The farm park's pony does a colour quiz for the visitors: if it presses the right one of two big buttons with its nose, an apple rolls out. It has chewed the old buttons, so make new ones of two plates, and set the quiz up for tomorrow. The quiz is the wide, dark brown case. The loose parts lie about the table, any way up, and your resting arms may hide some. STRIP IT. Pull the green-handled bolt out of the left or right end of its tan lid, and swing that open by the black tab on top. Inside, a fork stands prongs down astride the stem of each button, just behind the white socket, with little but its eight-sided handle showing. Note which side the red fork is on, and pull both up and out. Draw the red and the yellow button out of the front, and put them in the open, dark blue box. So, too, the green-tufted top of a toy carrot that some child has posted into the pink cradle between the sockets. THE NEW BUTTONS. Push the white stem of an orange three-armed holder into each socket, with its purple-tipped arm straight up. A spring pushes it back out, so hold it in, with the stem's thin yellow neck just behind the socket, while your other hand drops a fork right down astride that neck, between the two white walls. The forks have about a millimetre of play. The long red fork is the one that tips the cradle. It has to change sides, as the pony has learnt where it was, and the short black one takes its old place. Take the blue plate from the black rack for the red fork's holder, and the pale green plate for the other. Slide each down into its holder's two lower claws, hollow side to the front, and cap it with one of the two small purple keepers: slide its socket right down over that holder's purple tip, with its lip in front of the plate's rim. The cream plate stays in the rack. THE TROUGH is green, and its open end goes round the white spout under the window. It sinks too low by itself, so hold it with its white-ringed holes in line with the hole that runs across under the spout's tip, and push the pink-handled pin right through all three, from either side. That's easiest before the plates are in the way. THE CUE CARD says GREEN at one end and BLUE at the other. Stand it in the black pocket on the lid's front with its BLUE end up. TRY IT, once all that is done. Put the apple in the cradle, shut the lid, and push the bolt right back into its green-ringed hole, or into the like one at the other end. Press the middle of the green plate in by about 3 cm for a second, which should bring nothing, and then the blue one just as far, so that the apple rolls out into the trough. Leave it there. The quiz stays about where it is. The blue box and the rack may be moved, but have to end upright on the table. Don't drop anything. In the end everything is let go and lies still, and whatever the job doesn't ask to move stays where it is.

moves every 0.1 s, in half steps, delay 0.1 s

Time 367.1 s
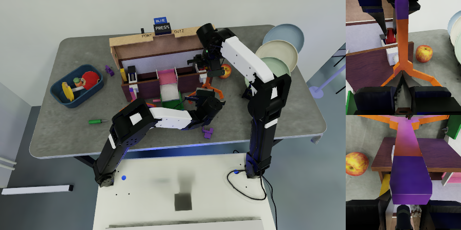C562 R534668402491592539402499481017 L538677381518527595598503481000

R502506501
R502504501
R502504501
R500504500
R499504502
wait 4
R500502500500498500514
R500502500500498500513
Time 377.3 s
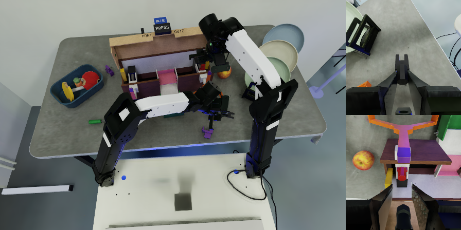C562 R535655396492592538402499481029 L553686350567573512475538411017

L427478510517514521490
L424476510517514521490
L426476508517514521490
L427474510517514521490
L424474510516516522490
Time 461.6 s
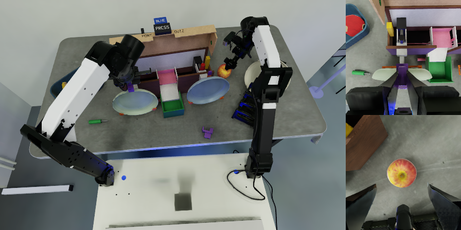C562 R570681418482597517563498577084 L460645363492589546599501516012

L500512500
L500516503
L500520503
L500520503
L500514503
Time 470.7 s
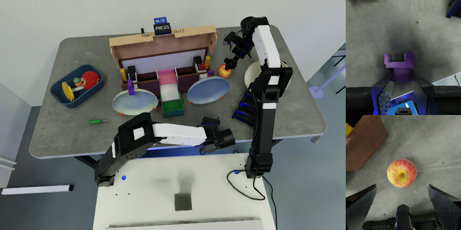C562 R570681418482597517563498577084 L540705333515584551596498473028

L500502497497500500474
hold
hold
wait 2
L500462500498498496490
L503424502496494492490
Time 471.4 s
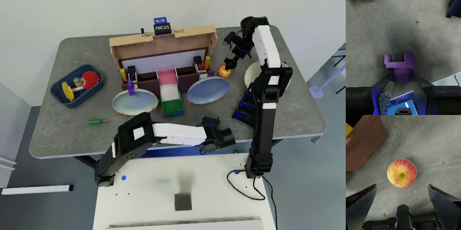C562 R570681418482597517563498577084 L540705332515586549596499473028

L509418512492484481490
L514434521489476471490
L513456523483474469490
L517458523484474468490
L523450525484472465490
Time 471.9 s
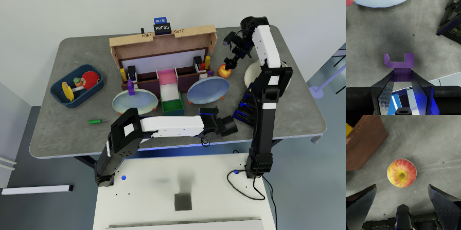C562 R570681418482597517563498577084 L543692335523588542597479490028

L525448527484472465490
L527450528484472465490
L525448529484472465490
L527448531484472465490
L527446533487472465490
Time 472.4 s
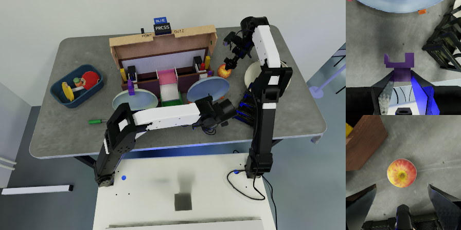C562 R570681418482597517563498577084 L548683341536586535588456516028

L529446535486472466490
L529446537484472465490
L528450539484472465490
L525458537482474468490
L524454534480474467490
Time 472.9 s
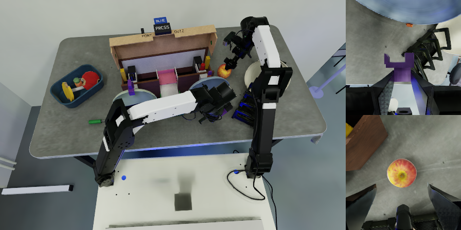C562 R570681418482597517563498577084 L554673349550580532569441541028

L523450533481476465490
L521450531478476466490
L519450527478478466490
L516446525477480465490
L511446521476482466490
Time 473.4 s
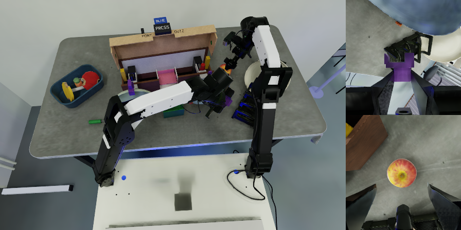C562 R570681418482597517563498577084 L558665355563573527545437563028

L505438519477484465490
L504432518475484463490
L498432516474486465490
L492436517473486467490
L485438516472488468490
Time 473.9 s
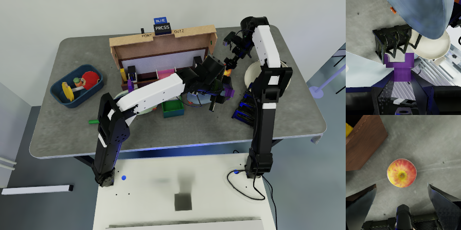C562 R570681418482597517563498577084 L558653359577561521522445581028

L482436517470488467490
L474438521470486467490
L467438523470484470490
L463442529469484471490
L460448532468484473490
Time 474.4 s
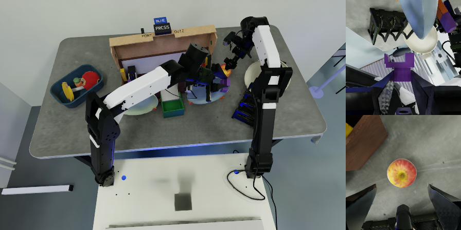C562 R570681418482597517563498577084 L551642364586548516502465594028

L462460539469484474490
L467470540473484479490
L476476532481488483490
L482482527485490486490
L489486524489492489490
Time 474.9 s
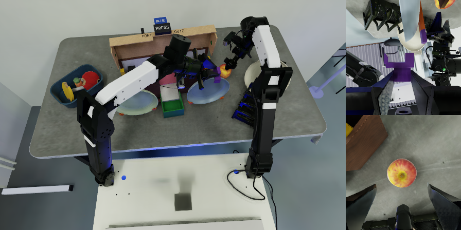C562 R570681418482597517563498577084 L543639372590540517488487598028

L490488523492492491490
L493492520495494494490
L494492518496494492490
L494494518496496492490
L495494516496496495490
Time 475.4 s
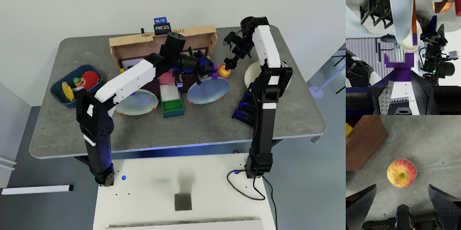C562 R570681418482597517563498577084 L541638377591537519482494598028

L495494516496496495490
L497492513496496495490
L498488509
L502488504
L502486501
